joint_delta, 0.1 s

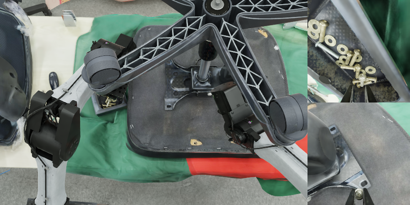R joints 32 90 59 -33 36 51, 354 -207 132, 62 -30 -73, -46 -89 -2, 13. L joints -20 127 101 -72 -9 -6, 378 203 50, -7 20 -98, -26 -95 -17, 18. Camera 62 37 909, 33 2 -94, 7 -100 0

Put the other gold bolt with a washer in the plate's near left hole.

R493497491494497496493 L500500500500500500501
